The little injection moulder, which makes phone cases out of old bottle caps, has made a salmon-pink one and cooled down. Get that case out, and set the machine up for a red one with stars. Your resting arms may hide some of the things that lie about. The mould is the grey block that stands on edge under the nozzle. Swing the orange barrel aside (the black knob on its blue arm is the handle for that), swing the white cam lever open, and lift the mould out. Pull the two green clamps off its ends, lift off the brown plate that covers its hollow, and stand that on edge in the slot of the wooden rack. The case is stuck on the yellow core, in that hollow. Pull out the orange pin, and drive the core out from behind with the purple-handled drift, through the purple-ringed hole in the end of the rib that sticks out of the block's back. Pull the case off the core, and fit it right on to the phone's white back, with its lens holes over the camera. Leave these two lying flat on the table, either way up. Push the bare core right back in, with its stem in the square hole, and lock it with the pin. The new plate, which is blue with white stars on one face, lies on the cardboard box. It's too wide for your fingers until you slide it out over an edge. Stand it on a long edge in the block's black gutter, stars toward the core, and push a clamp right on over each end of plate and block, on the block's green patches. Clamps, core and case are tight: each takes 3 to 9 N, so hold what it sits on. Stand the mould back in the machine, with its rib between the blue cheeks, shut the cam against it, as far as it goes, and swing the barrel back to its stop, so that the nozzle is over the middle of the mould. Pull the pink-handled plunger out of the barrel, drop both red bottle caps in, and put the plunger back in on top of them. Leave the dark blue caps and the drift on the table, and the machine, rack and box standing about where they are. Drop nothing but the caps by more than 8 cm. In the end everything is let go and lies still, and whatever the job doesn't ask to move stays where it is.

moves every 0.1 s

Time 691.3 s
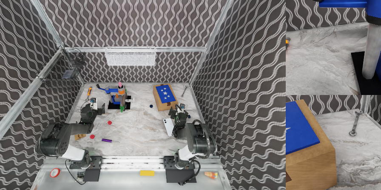C552 R573695369519528594598505479093 L414690379505530595599510492093

R492482502497493499500 L498484510506500497500
R484464503494486498500 L496468520512501495500
R470460508495483498500 L496459526515501493500
R460471512495483497500 L495453528518501493500
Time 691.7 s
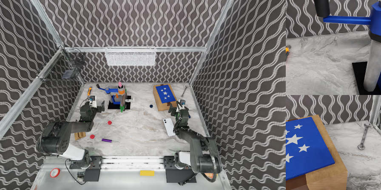C552 R569683370511526596599505487093 L413686383506526596599508492093

R454503509488485497500 L496454525517501493500
R466516504488489498500 L498466517513501495500
R469507506492492498460 L497467516512501495460
R467498511496492498460 L496467516513501495460
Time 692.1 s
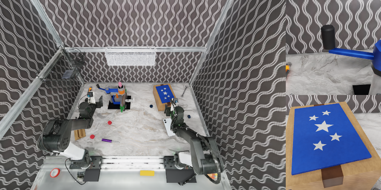C552 R557686372498536593600503501075 L413677388507515599600504492075

R459493515497491498472 L495463520514501495472
R467492513499493498492 L496466517513501496493
R470493513499494498500 L498473511510501497500
R468494512499494498500 L499481505507501498500
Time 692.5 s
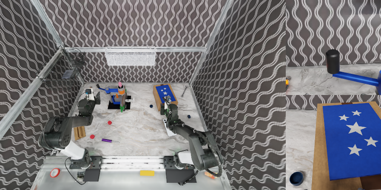C552 R542686375487540591599502513047 L412671393507506600600501493048

R461493515498493498500 L499487503505501498500
R468491513499494499500 L499488503505500499500
R469491513499495499500 L498488503505500499500
R467493513499494498500 L498488503504500499500
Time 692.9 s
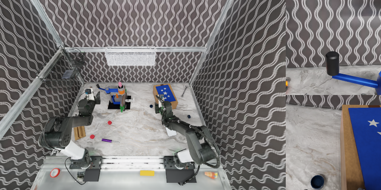C552 R532686378480542588598501522047 L412670393507505600600500493048

R459494514498492498500 L498489502504500499500
R467493513499494499500 L499492502503500499500
R468495512499494499500 L500495500
R465497512499493499500 L500498500
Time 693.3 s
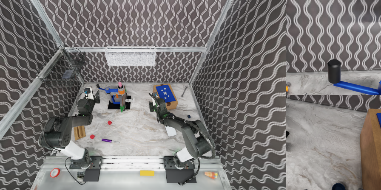C552 R519686381472546584595501531047 L411667394507502600600500493048

R457499514498491499500
R465497512499492499500
R466500511499492499500
R464504510498490499500
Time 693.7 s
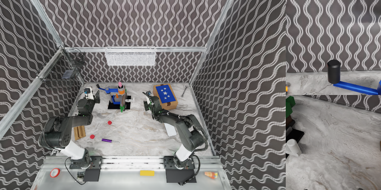C552 R508688385466548581592500539047 L411667394507502600600499493048

R458508511498489499500
R464506509498490499500
R469504508499491499500
R473501508500492500500
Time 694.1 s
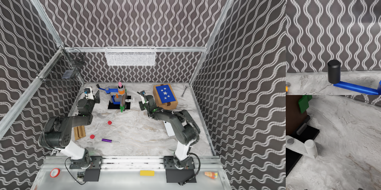C552 R499692387460552576589501546047 L411667394507502600600499493048

R474501509500493500500
R477501507500494500500
R480500506500494500500
R483498505501495500500
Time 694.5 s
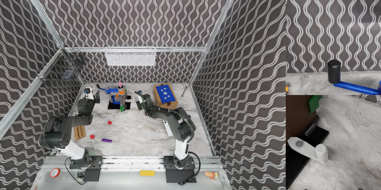C552 R492695389456553573586501551047 L411667394507502600600499493048

R484498505501496500500
R485498504501496500500
R485498505500496500500
R485498505500496501500
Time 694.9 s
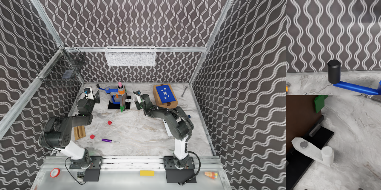C552 R489696389455554571585501553047 L411667394507502600600499493048

R487497505501497501500
R490497503501497501500
R492495502
R493494503
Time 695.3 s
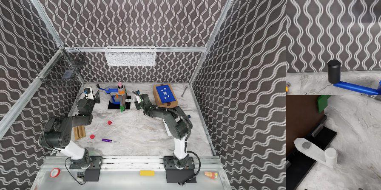C552 R488697390454554570584502554047 L411667394507502600600499493048

R493494503
R493494503
R494494503
R496497502
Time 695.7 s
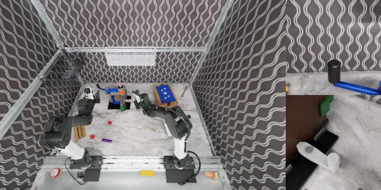C552 R487695390452553570583501555047 L411667394507502600600499493048

R498499501
hold
hold
hold
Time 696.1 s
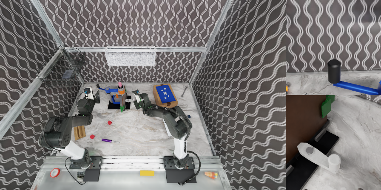C552 R487695390452553570583501556047 L411667394507502600600499493048

hold
R494506510 L500501513
R489511518502501501500 L500502523
R486514523 L500505529
R491510515 L500509518
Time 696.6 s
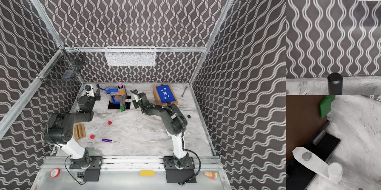C552 R484700394452554570583501556047 L411666400507500600600500493048

R493504512 L502509513
R494500512503501501500 L503507512499501500500
R493501513 L503506514
R495505511501501501500 L504508513
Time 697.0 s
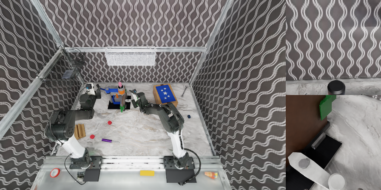C552 R481703398452554569583501556047 L411667405507500600600500493048

R497503507 L504507508
R498501507 L505507507
R498500508 L505507507
R497502509 L504508509
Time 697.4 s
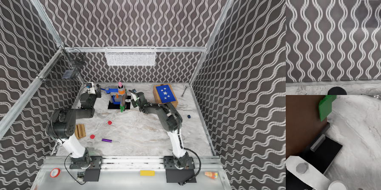C552 R480704400452554569583501556047 L411667407507500600600500493048

R497504508 L504509509
R498504507 L504509508
R500502505 L505509505
R500499504 L505508503
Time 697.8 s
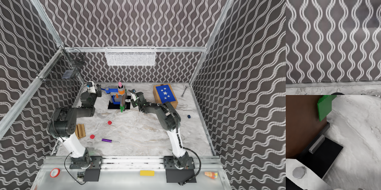C552 R479706401452554569583501556047 L411667409507500600600500493048

R501498503 L505507502
R501497503 L504507502
R501498503 L503507502
R501498503 L504508502
R501498503 L503507501
R501498502 L502504500
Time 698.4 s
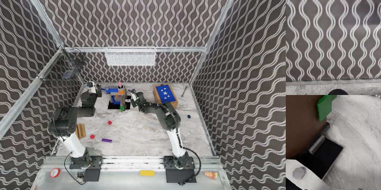C552 R479706401452554569583501556047 L411669409507502600600499493048

R501498502
R501498502
hold
hold
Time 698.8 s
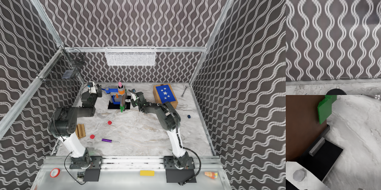C552 R479705402452553570583501556047 L412669409508502600600499492048

hold
hold
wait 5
R500500500500500500466 L500500500500500501466
R500501500500500500466 L500500500500500501466
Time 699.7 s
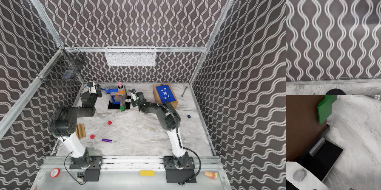C552 R479705402452553570583501556031 L412669409508502600600499492032

R500500500500500500482 L500500500500500500481
R498500498500499500495 L500500500500500500494
R499500499500499500495 L500500500500500500494
R499500499500499500495 L500500500500500500494
R499500499500500500505 L494496488502500500504
L489492477503500500500
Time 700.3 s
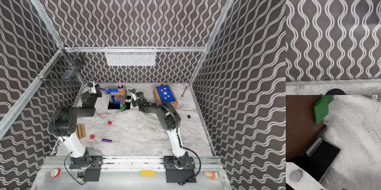C552 R480705402453553571583501555018 L412669409508502600600500492020

L489493469
L493494467
L500494469501500500500
L504495470
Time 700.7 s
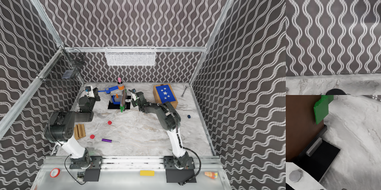C552 R480705402453553571583501555018 L410669399508501600600500492020

L506495471
L505496472
L507496473
L509497474
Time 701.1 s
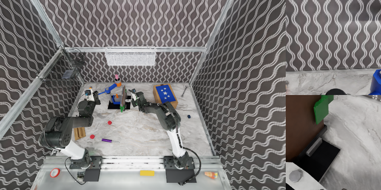C552 R480705402453553571583501555018 L413669392509501600600500491020

L512499479500498500500
L515501483499499500500
L514501486
L515501486
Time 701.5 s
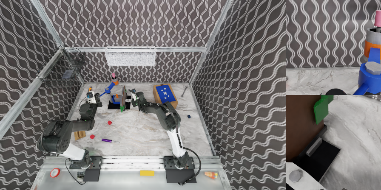C552 R480705402453553571584501555018 L416669387506501600600500494020

L512501490
L509501493
L506500496
L505500496
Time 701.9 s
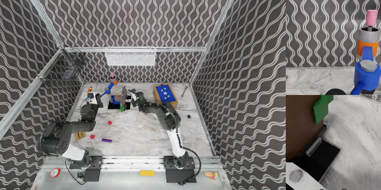C552 R480705402453553571584501555018 L418669385505501600600500495020

R503504508498500499500 L505501496499503500528
R507508516497500499500 L505501496499503500528
R504508522497500499500 L503499485499502500518
R501507524497499498500 L499497475
